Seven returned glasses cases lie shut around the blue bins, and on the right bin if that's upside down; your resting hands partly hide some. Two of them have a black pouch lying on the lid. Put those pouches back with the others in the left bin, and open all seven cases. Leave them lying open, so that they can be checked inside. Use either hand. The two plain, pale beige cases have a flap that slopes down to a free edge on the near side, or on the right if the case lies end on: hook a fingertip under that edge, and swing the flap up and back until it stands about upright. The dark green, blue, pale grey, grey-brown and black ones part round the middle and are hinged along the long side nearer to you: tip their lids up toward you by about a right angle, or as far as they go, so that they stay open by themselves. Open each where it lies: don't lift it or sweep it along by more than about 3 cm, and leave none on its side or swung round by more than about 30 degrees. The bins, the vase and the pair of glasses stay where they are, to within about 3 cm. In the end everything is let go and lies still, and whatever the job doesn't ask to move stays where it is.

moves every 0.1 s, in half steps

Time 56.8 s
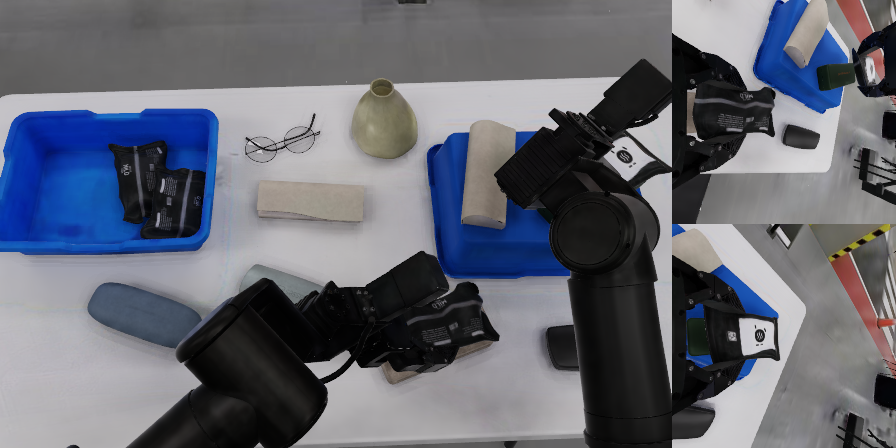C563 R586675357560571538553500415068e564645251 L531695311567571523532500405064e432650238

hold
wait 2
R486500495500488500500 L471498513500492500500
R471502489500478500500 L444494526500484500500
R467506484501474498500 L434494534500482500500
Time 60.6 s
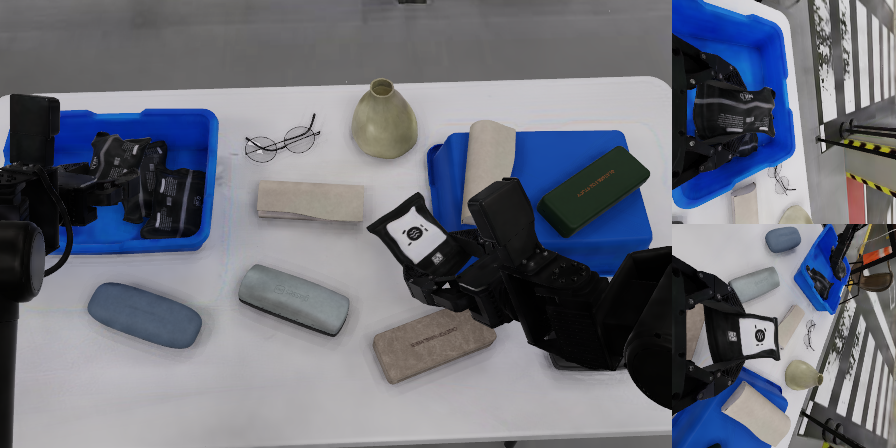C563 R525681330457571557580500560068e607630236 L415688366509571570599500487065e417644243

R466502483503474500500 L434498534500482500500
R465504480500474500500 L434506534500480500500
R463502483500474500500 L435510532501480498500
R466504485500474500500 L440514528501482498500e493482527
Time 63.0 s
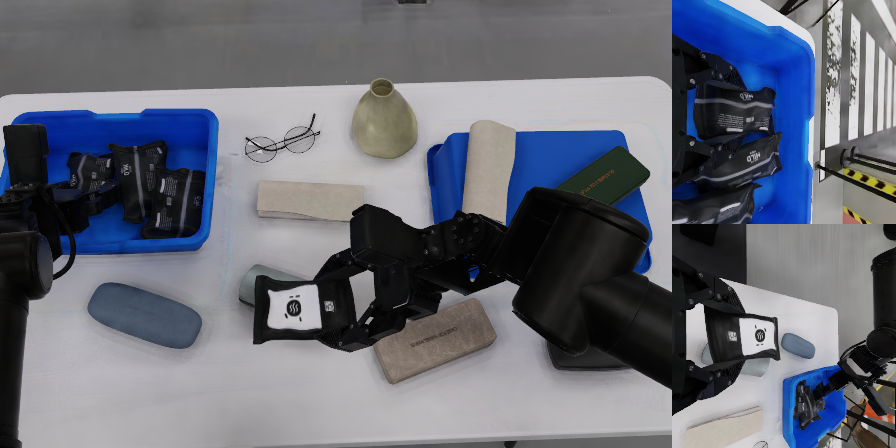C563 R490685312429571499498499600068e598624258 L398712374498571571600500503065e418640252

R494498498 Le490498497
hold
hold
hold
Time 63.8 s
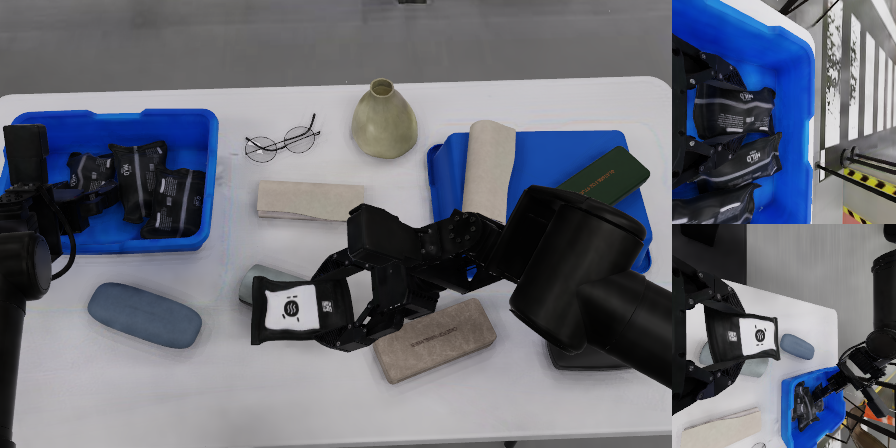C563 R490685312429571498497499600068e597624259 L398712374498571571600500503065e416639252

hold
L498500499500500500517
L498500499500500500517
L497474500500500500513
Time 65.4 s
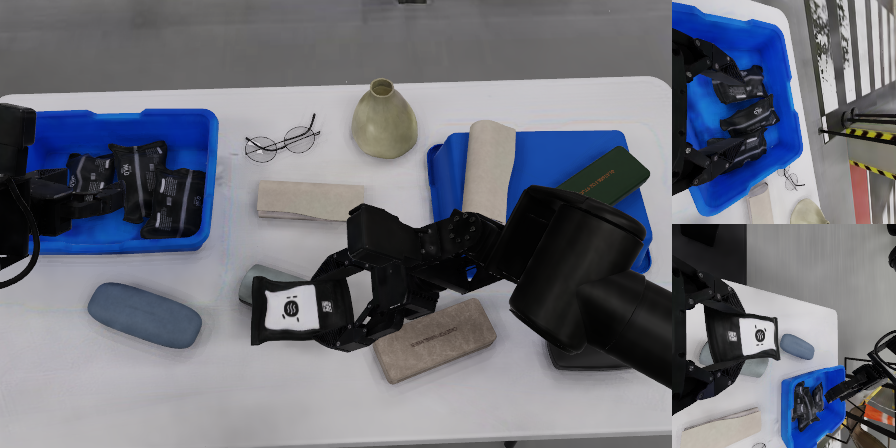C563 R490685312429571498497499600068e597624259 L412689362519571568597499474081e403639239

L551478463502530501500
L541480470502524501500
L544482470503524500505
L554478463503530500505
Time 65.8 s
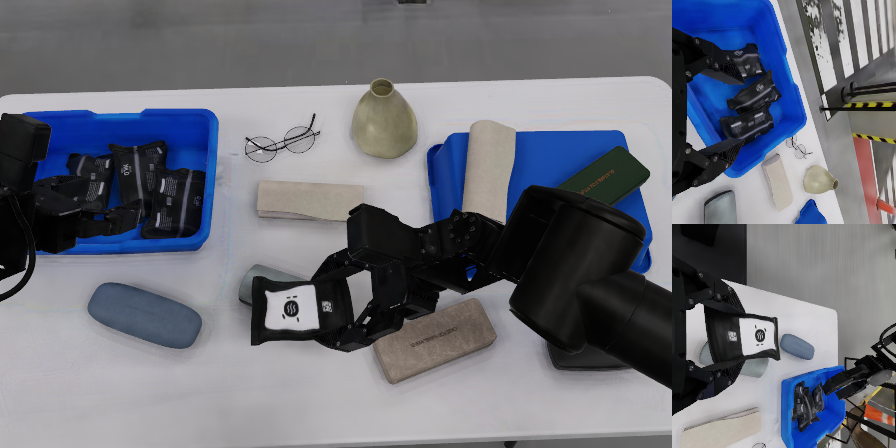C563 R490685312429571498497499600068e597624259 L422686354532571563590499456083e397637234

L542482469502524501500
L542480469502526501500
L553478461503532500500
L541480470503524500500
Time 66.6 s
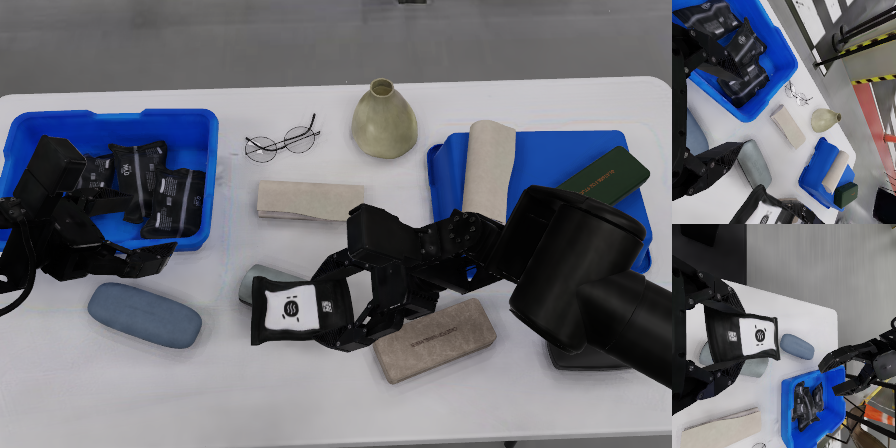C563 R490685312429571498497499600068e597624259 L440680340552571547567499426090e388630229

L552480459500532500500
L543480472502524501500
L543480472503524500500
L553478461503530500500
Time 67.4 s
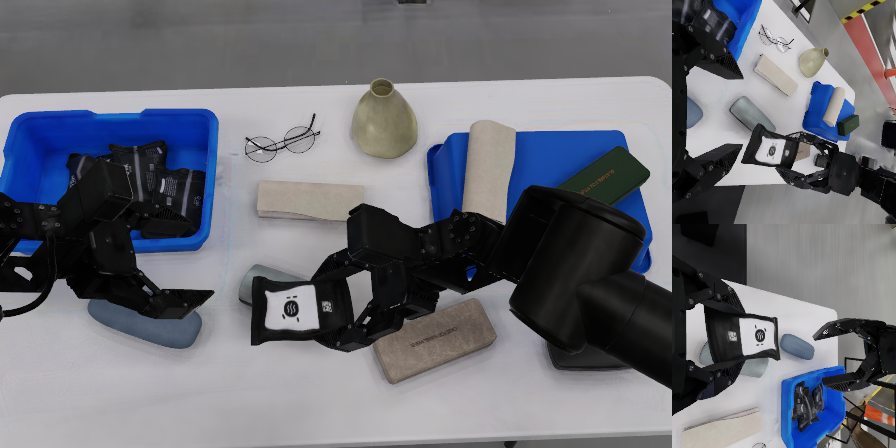C563 R490685312429571498497499600068e597624259 L457675325566571524536499407093e385625231

L544480470503524500500
L552478459503532500500
L545478468503526500500
L542482469502524501500
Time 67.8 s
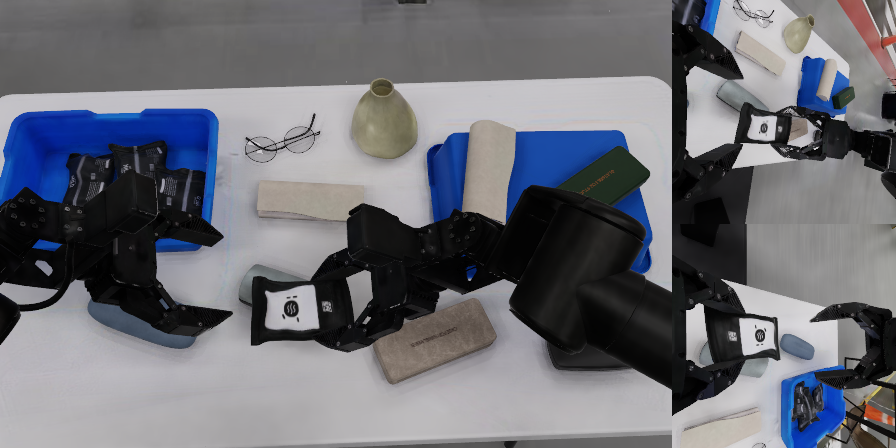C563 R490685312429571498497499600068e597624259 L467672316570571511517499401093e385624234

L551478460503530500500
L545478468504526498500
L535514489503512500500
L534540500
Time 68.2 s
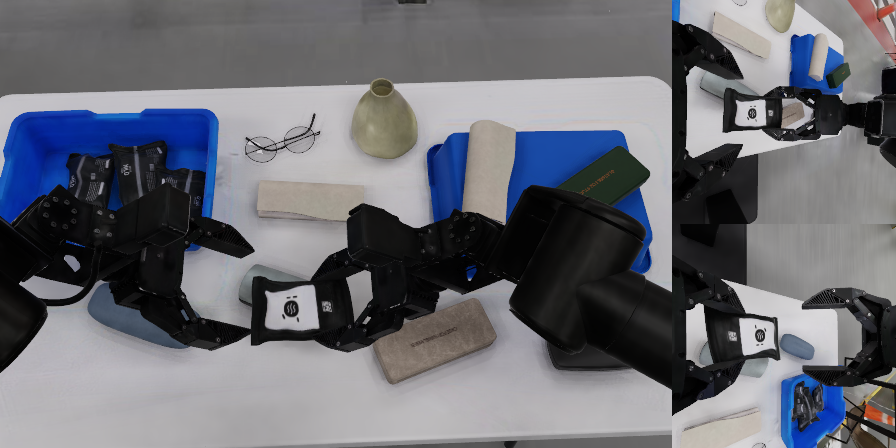C563 R490685312429571498497499600068e597624259 L475673312570571503504500400093e387625237

L531546498
L523532499
L520524500
L517520500
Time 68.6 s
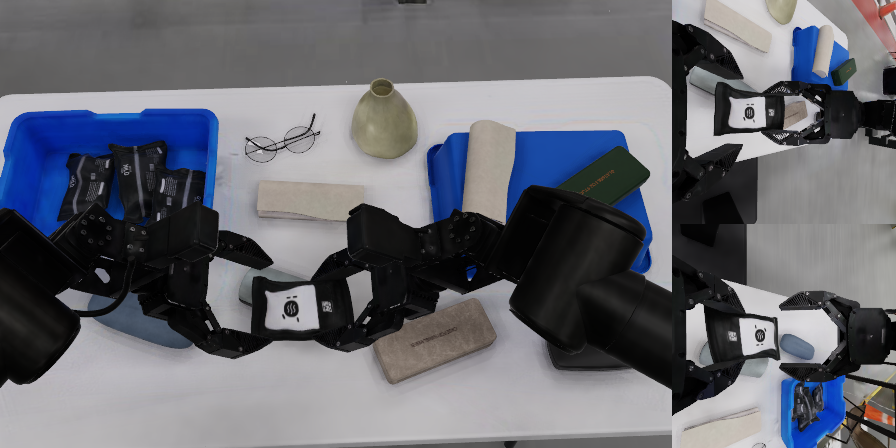C563 R490685312429571498497499600068e597624259 L479680312570571502504500400093e390629238

L514518501
L512514501
L512510501
L512508501
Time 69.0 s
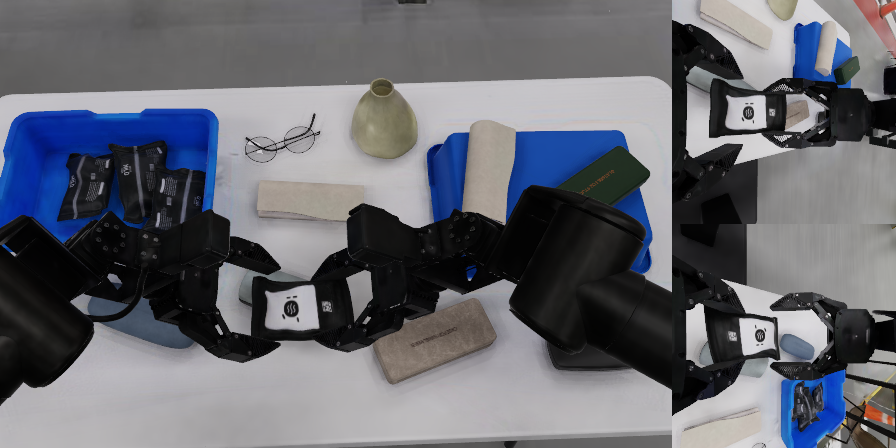C563 R490685312429571498497499600068e597624259 L481684312570571502504499400093e392630238

L509508501501500498494
L509508501501500498494
L509508501500502500495
L509502501503502500488
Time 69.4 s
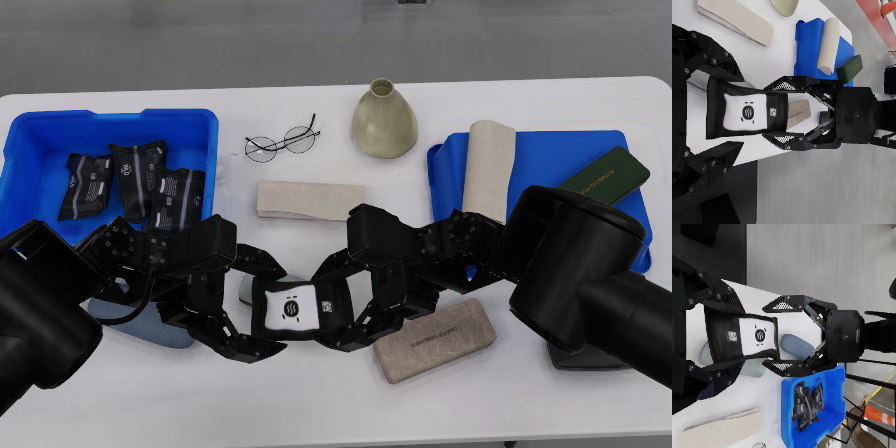C563 R490685312429571498497499600068e597624259 L482686311570571502504499400088e393631238

L506494502503500500488
L503494500501500498488
L503494502501502498488
L500494503503502500488
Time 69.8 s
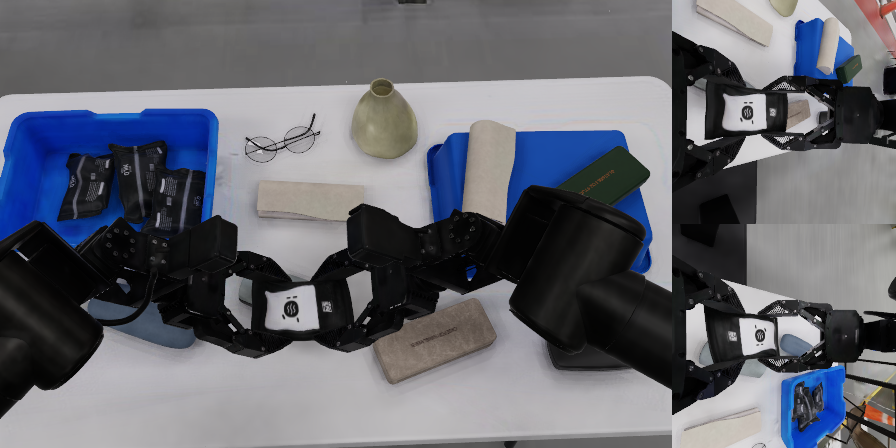C563 R490685312429571498497500600068e597624259 L482686312571571502504499400072e393631238

L503494502503500500488
L504494501503500500488
L503496500500502500488
L503496500500502500494
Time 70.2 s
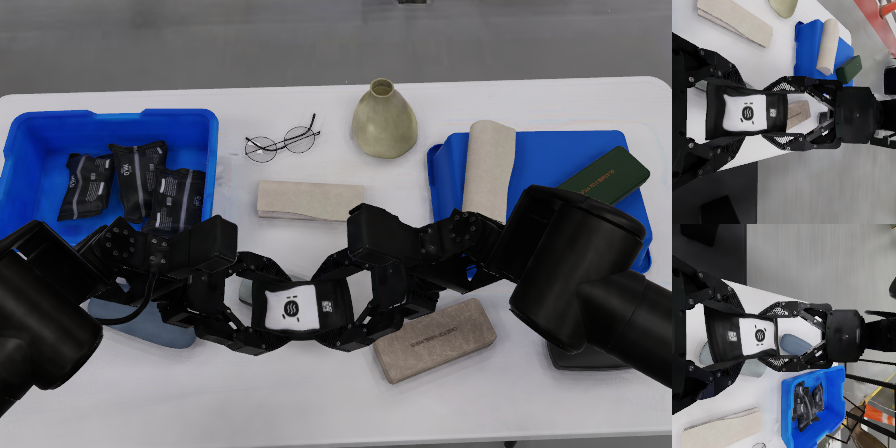C563 R490685312429571498497500600068e597624259 L482686312570571502504500400069e393631238

L503496500501500498494
L503498500501500498494
L503498500500502500504
L503498500
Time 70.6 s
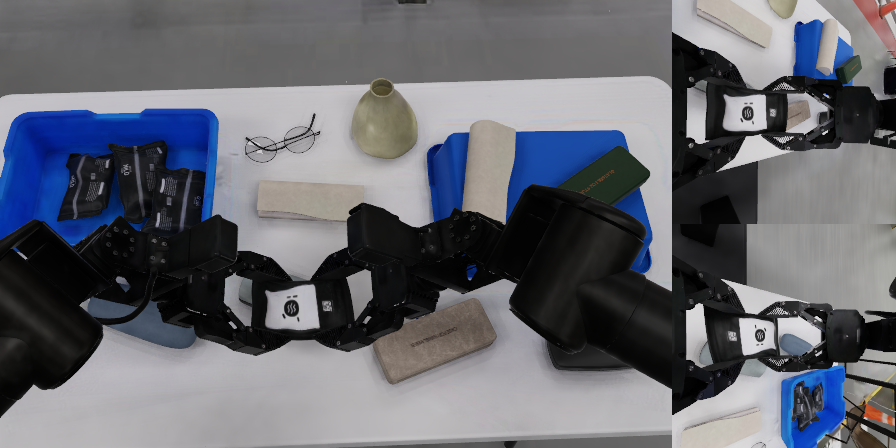C563 R490685312429571498497499600068e597624259 L482686312570571502503500400070e393631238

hold
hold
hold
R501502498500500500525
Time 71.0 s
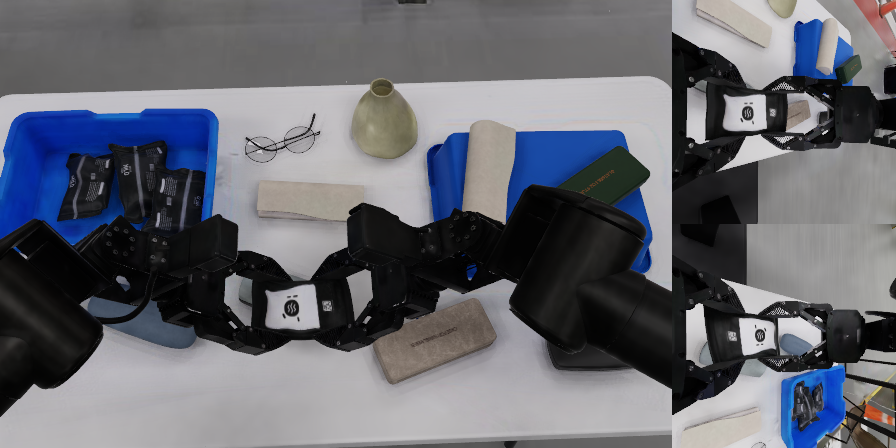C563 R490685312429571498497499600070e597624259 L482686312570571502503500400070e393631238

R501502498500500500525
R500502500500500500520
R502500501500500500508 L492504501
L493504503
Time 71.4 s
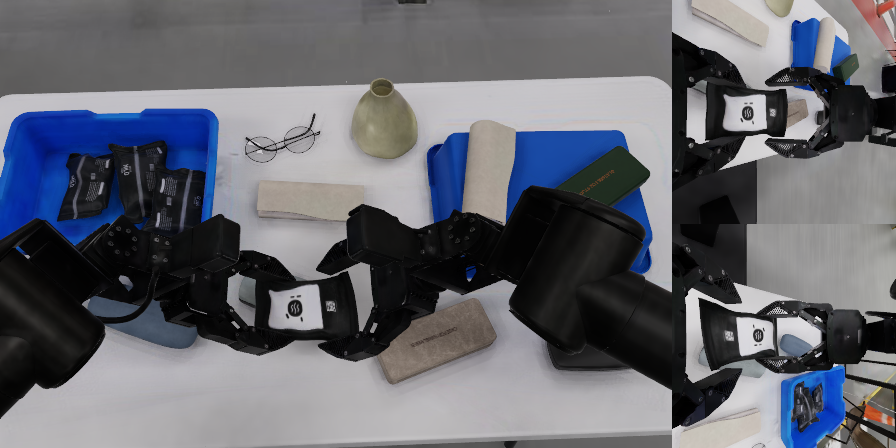C563 R489685312429571498497499600093e597624259 L483685312571571502503500400070e393631238

L494504501
L497502500
hold
R523478502
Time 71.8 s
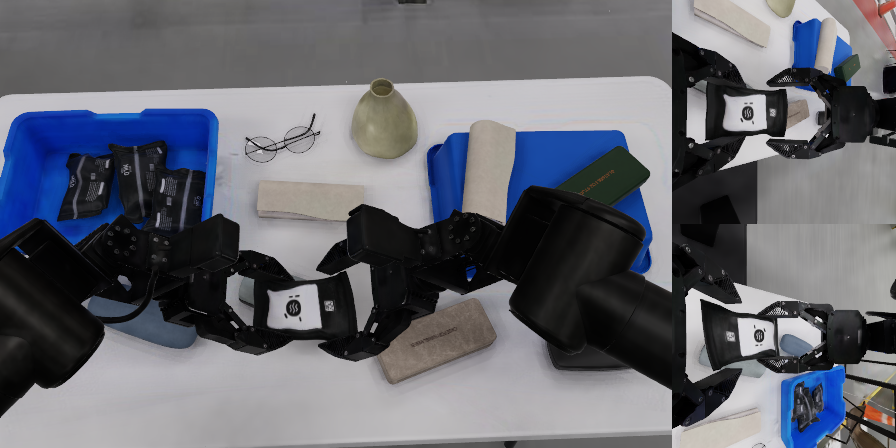C563 R489685312429571498497499600093e597624259 L482685312571571502503500400070e393631238

R543458502
R551446508 L480498500
R548444505 L461494499
R543450506 L460492501
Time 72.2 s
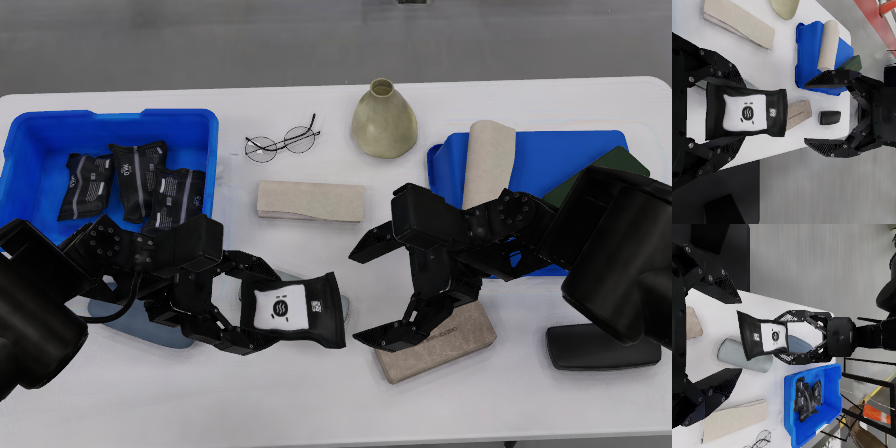C563 R499676312429571498497500600093e605618256 L479685312570571502503500400070e391630237

R550476502503500492500 L463496513500488500500
R564498497503500485500 L464500526500476497500
R567504496503500482500 L466500527500474497500
R567504496503500482500 L464500526500476500500
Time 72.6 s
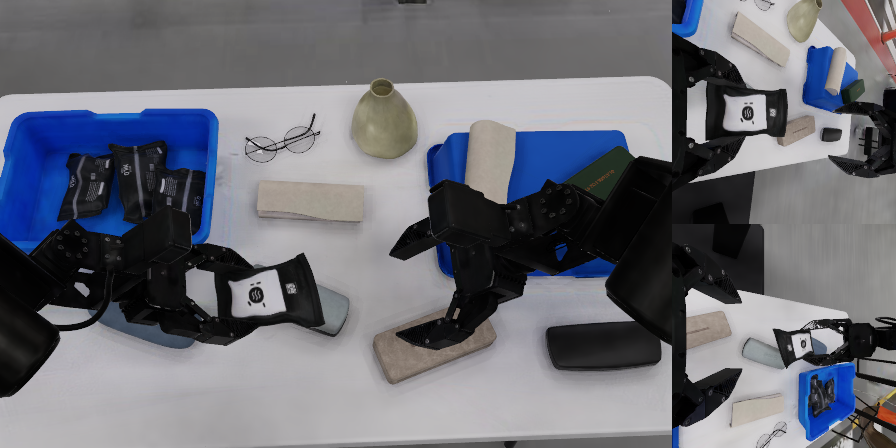C563 R512674312436577499497499600093e611612253 L471685316570571512516500401070e388629233

R568504495503500482500 L464500529500474500500
R567506496503500482500 L464500529500474500500
R565504495503500482500 L466500527500476500500
R570504496503500482500 L464500529500474500500
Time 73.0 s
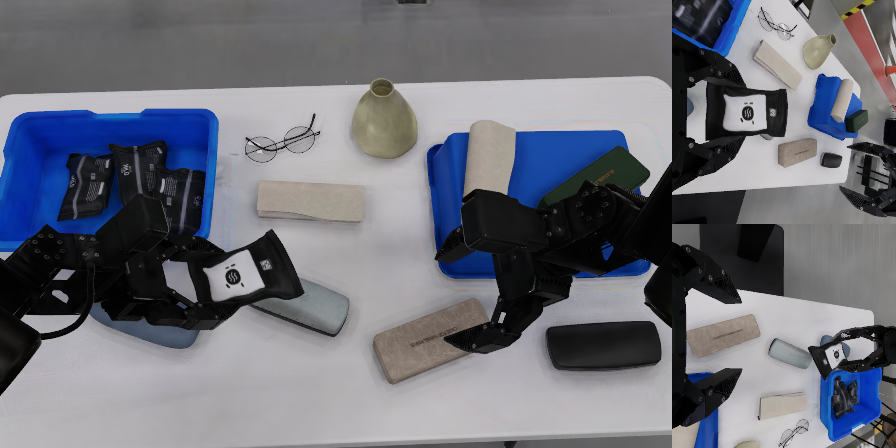C563 R526675311446584501497497600093e616607250 L463686322566571524535500406070e387629230

R567504496503500482500 L466500527501476498500
R567506496503500482494e516486477 L468500527500476497500
R568506495503500482494e516486477 L464500529498474499500
R565508492502502484494 L466500530501474498500
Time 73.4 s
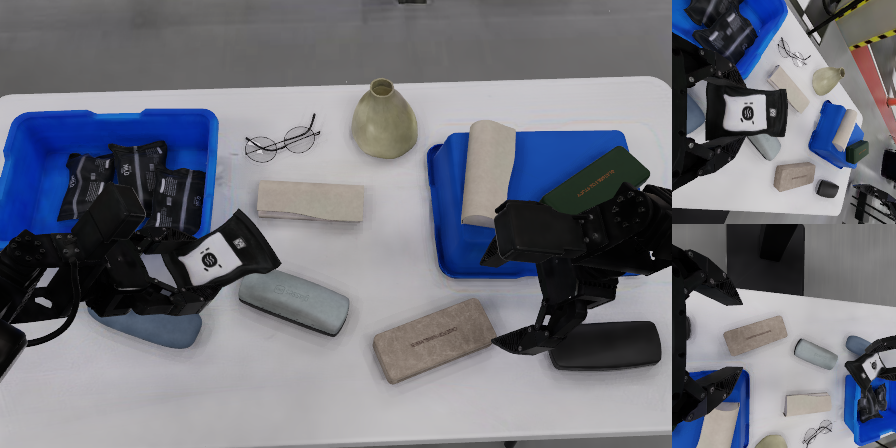C563 R543677311459591503497495600088e620602245 L454687329559571538554500416070e388631227

R566506494502502484493 L466498530501474498500
R569508493500500483495 L466500527498474499500
R568506495503500482500 L467498528501476498500
R567506496503500482500 L469500529501476498500
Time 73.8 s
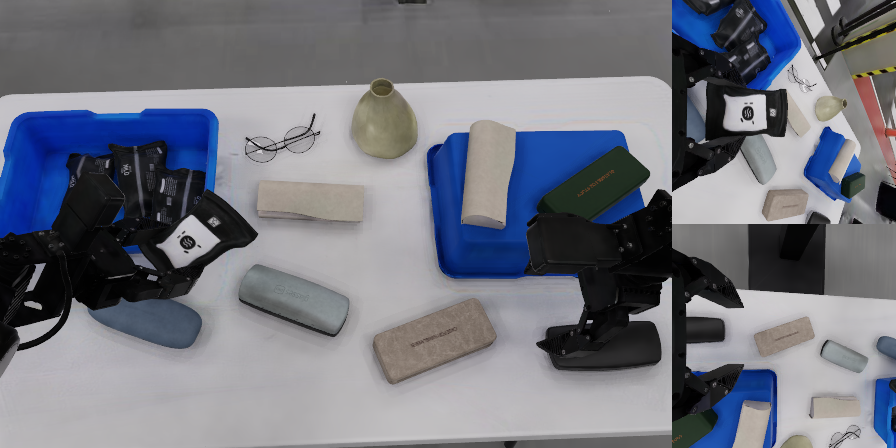C563 R558679310472596505497494600083e623597241 L446687335551571549569500427070e390633225

R568506495503500482500 L464502529500474497500
R565504495502500484500 L464500529500474497500
R566504494502500484500 L464502529500474500500
R567506496503500482500 L464500529500474500500
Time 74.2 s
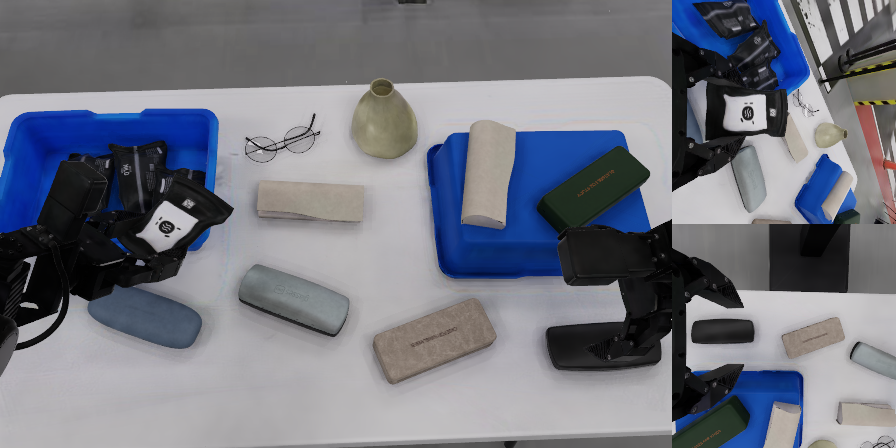C563 R572680309484598507496493600083e625593237 L438688341541571557581500442070e395637225

R566506494503500482500 L464500529501476498500
R566508494502500484500 L465498531501476498500
R569508493500502483500 L463502530500474497500e537524510
R567510492500502483500 L465498531501474498500e538524513
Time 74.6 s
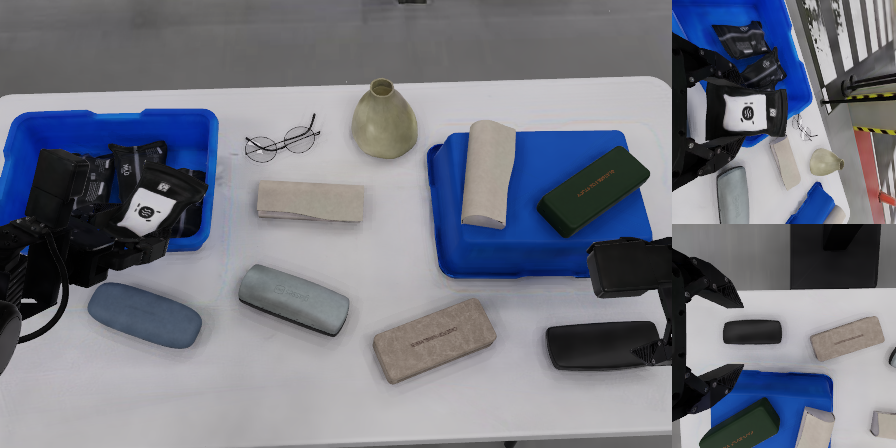C563 R587681309497600509495491599083e627590234 L431688347530571564591500458070e401641227

R538506495501500491500 L456500537501468498500
R511504495 L448500541501464498500
L446502545500462497500
L446500545500462497500
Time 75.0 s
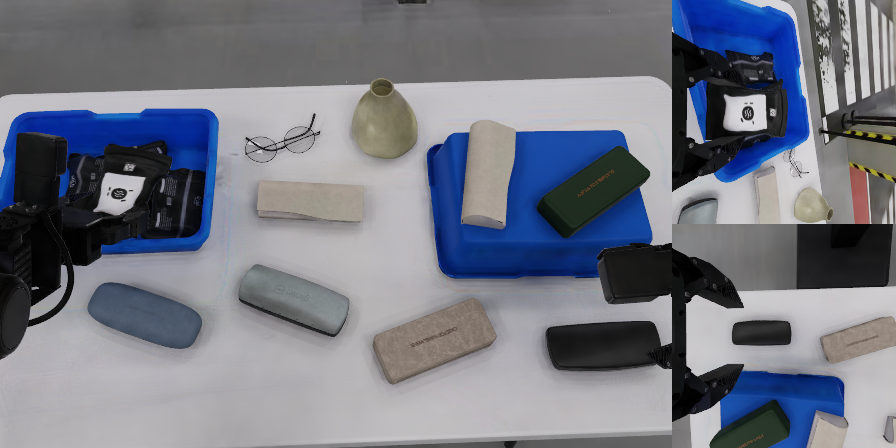C563 R590682308499600509495491599083e627589233 L419689355512571569599500483070e410645232

L446500545501462498500
L446502545500462500500
L471524526501478498500
L496538509501494498500
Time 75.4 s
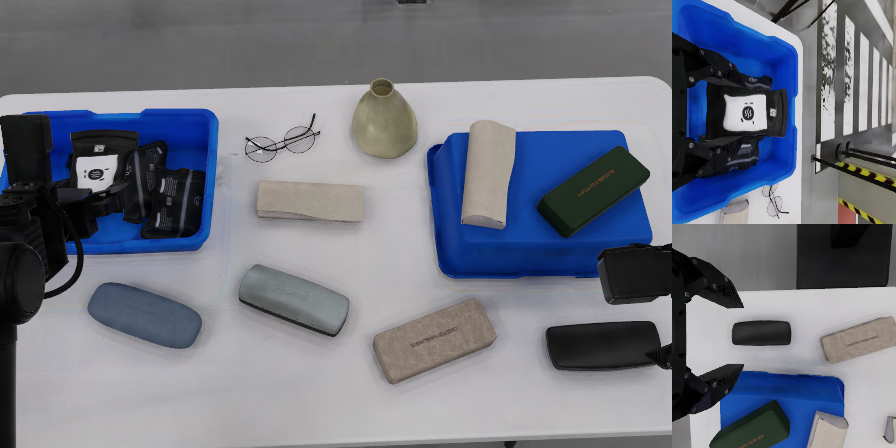C563 R590682308499600509495491599083e627589233 L411692362498570571600500503070e418647238

L501546496
L503536500
L502530501e491498496
L504528498e489498495
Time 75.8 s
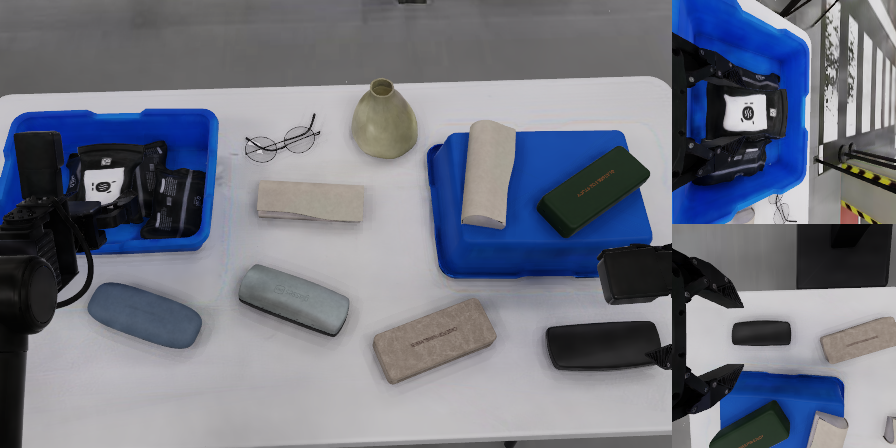C563 R590682308499600509495491599083e627589233 L411699362497571571600500504070e418647237

L501522498
L503518500
L500510500
L500510500
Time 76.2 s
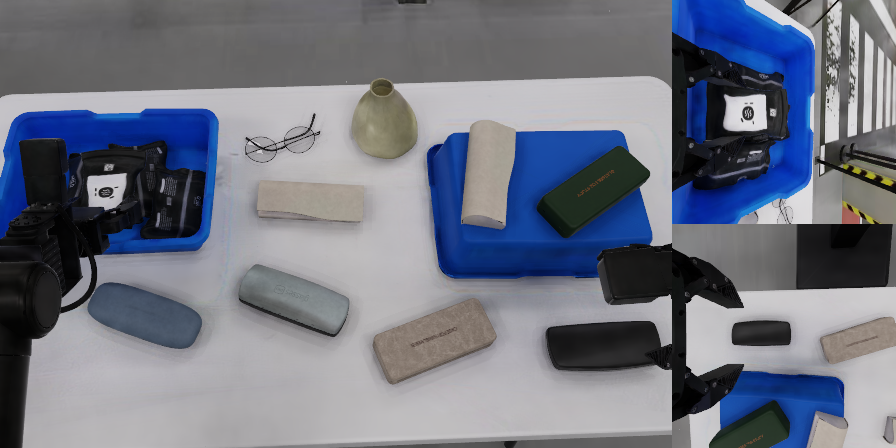C563 R590682308499600509495491599083e627589233 L411702362497571571600500504070e418647236

L502512501
L503516500
L503512500
L503508500e490496497
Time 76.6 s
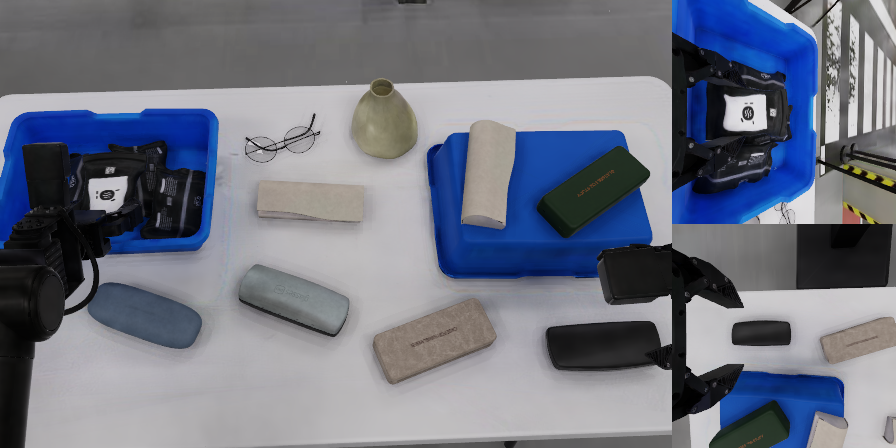C563 R590682308499600509495491599083e627589233 L411704362497571571600500504070e418647236

L503504500e488496499
hold
hold
hold
hold
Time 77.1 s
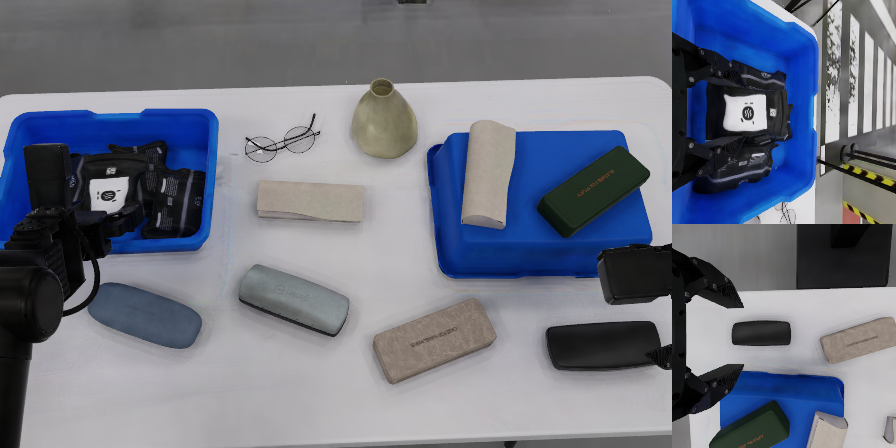C563 R590682308499600509495491599083e627589233 L411704362497571571600500503070e416647236

L502500501501500498514
L502500501501500498512
L500474500500500500509
L500450500
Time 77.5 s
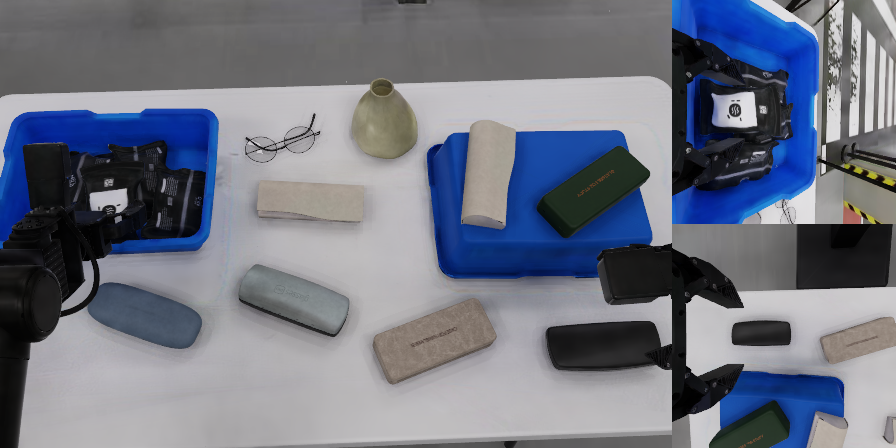C563 R590682308499600509495491599083e627589233 L411702361498571570600500503080e416647236

L498430506
L498432506
L501448498498514506500
L505466489493528510500
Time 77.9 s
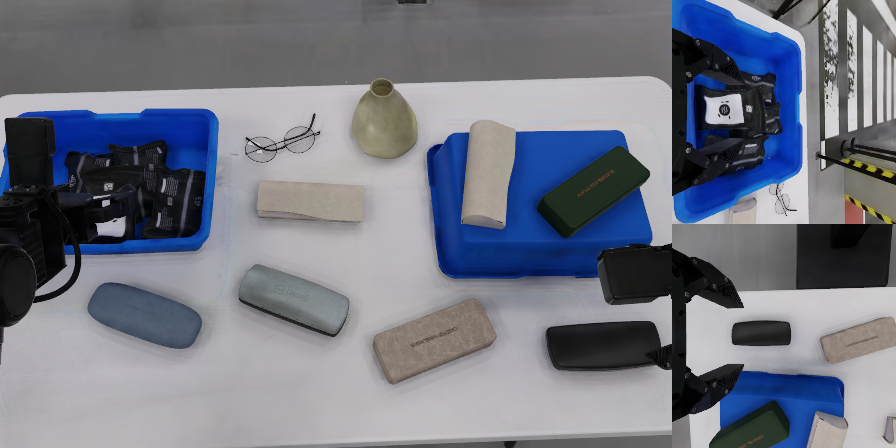C563 R590682308499600509495491599083e627589233 L412692361500572570600501499080e413645238

L508480481491532513500
L512486477492532514500
L514492473492534514500
L514496473491534513500
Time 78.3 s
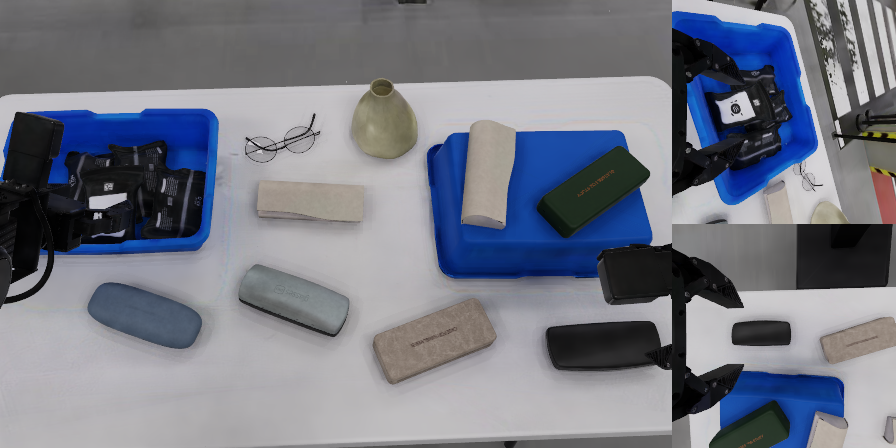C563 R590682308499600509495491599083e627589233 L414689355510578562595510472080e399637238

L515496476492534514500
L513496475492534514500
L514498473491534516500
L513498475491532516500
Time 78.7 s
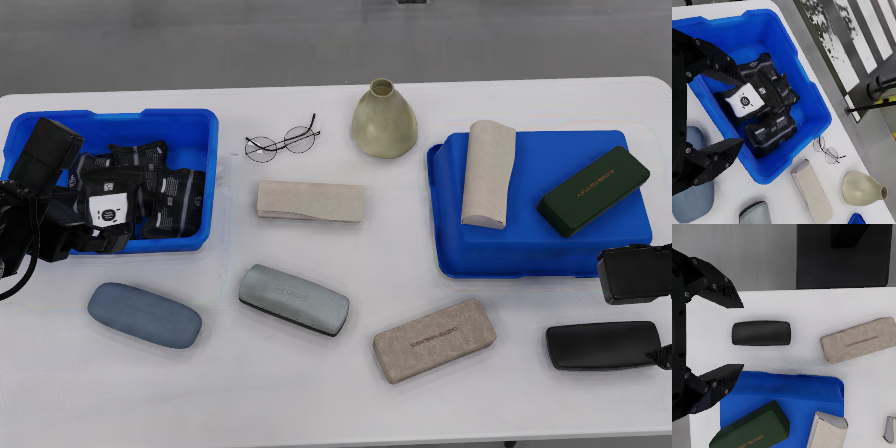C563 R590682308499600509495491599083e627589233 L416689349516583553584517449081e390628238

L516498475492534514500
L513500475492534514500
L512502474492532514500
L514502473491534513500
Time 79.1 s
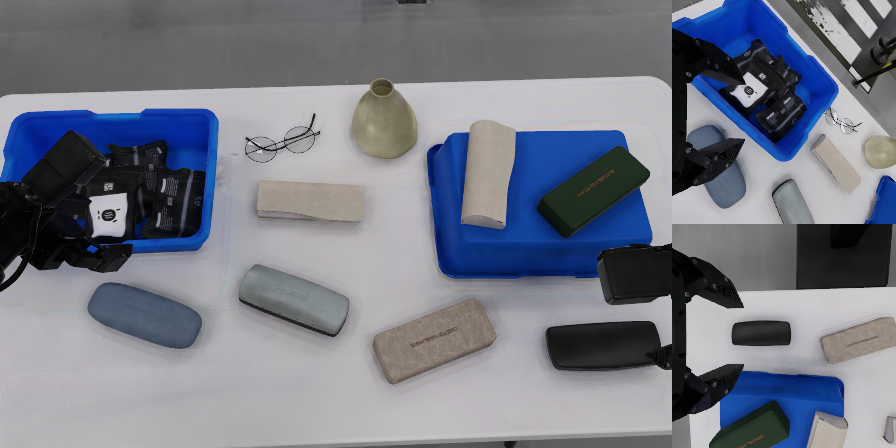C563 R590682308499600509495491599083e627589233 L419690343520588543568520429081e384620240

L514502473491534513500
L513502475492532514500
L514502473492534514500
L514502473491534513500
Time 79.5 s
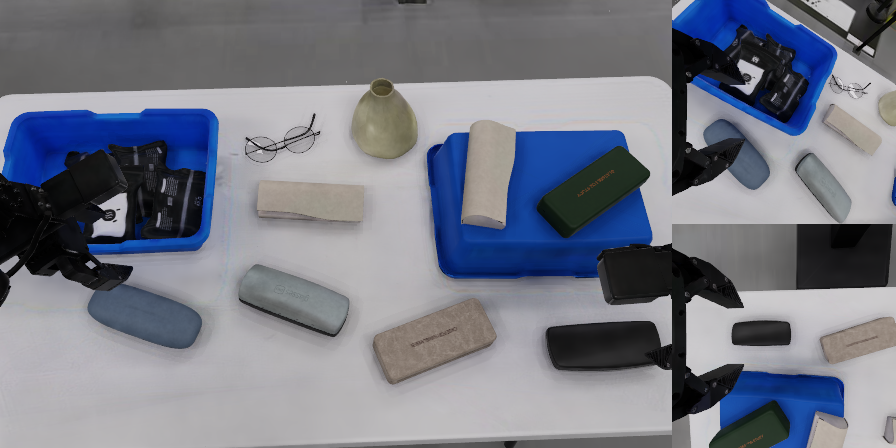C563 R590682308499600509495491599083e627589233 L422691337520593532546520414081e381614242

L512504474491534513500
L512506474492534514500
L509508474492532514500
L513506475491532513500
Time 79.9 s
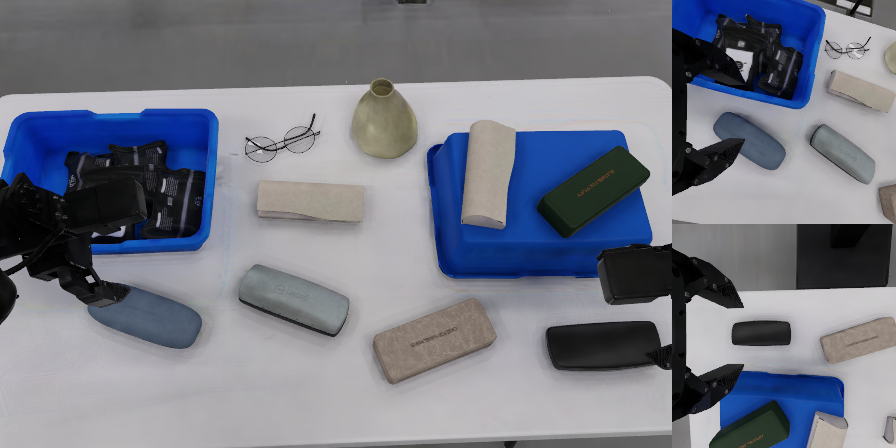C563 R590682308499600509495491599083e627589233 L424692332517596522525518405081e381611244

L513506475491534513500
L510508475492534514500
L510510475491532513500
L513510475491532513500
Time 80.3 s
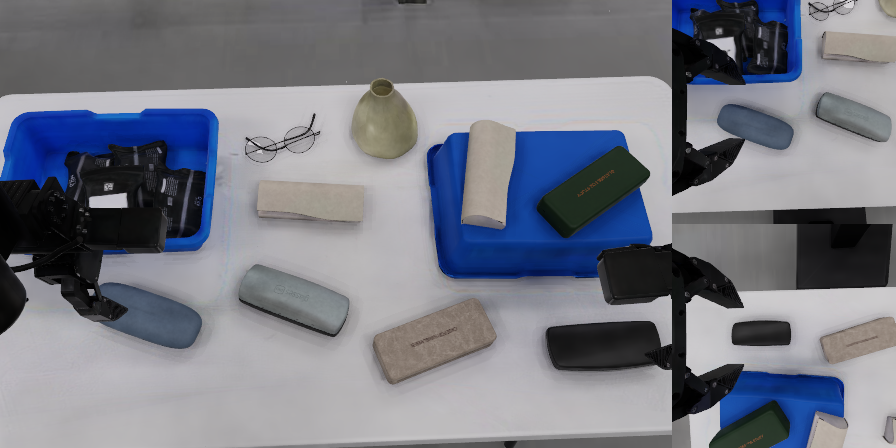C563 R590682308499600509495491599083e627589233 L426694326511599510496511401081e381609246

L507506487494518508500
L507508490495516506500
L507508487494520508500
L511508485495520506500
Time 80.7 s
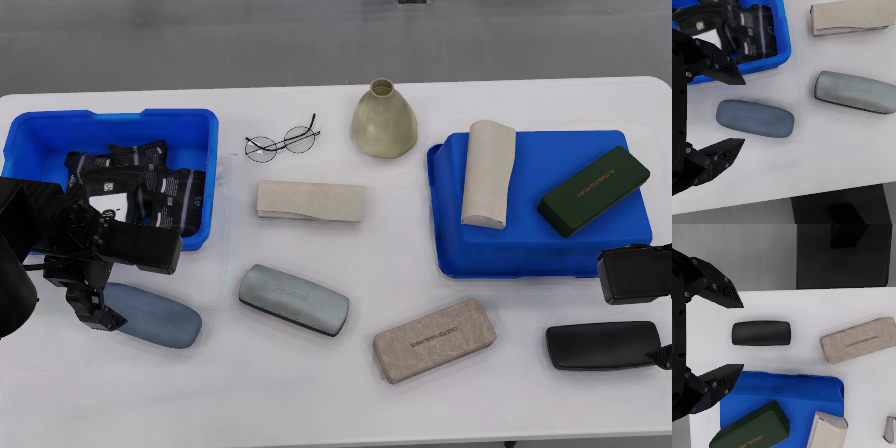C563 R590682308499600509495491599083e627589233 L427696323507600505484506401081e382609248

L505504494499512504500
L504508495496512505500
L505510494495516506500
L505512494495516506500
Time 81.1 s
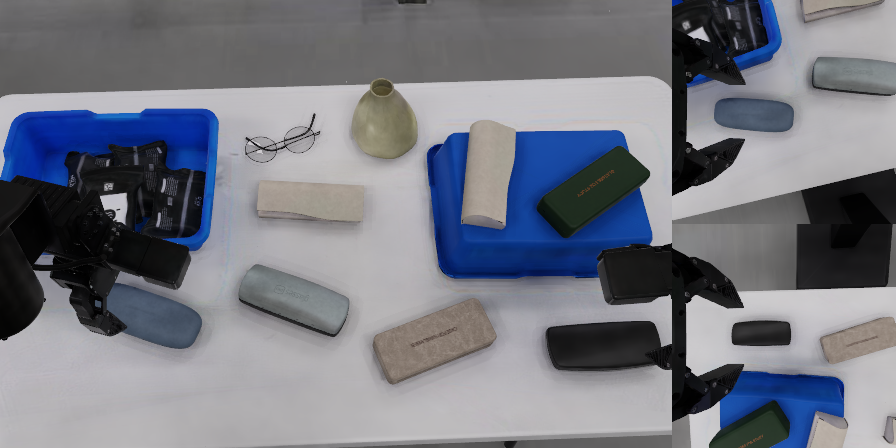C563 R590682308499600509495491599083e627589233 L428698321503600502472502404081e383609250

L505512494495516506500
L504506498498510503500
hold
hold
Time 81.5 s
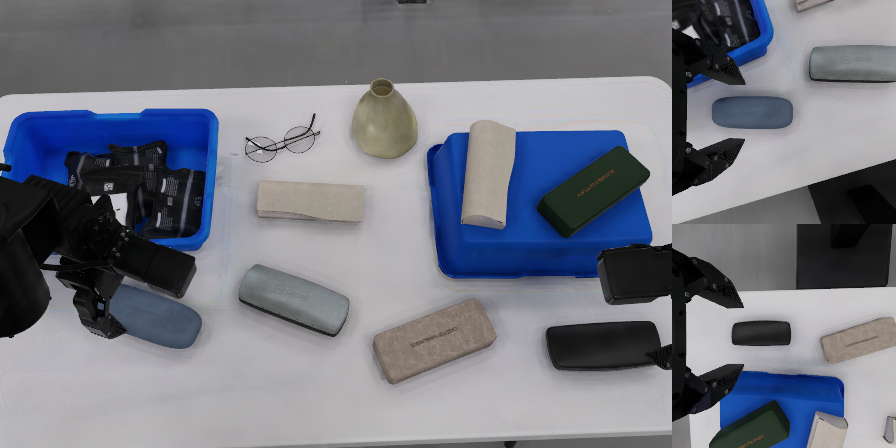C563 R590682308499600509495491599083e627589233 L428699320501600500467500406081e384610251

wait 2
L500530500
L498560499
L499554492
L499536494
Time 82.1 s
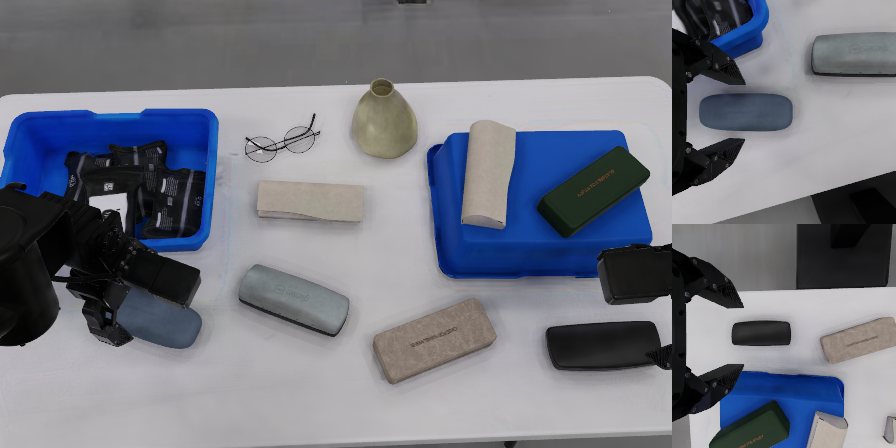C563 R590682308499600509495491599083e627589233 L428707320501600500467500406081e386613251

L500528500
L501520496499500502494
L501508498499500502494
L503502500500500500488
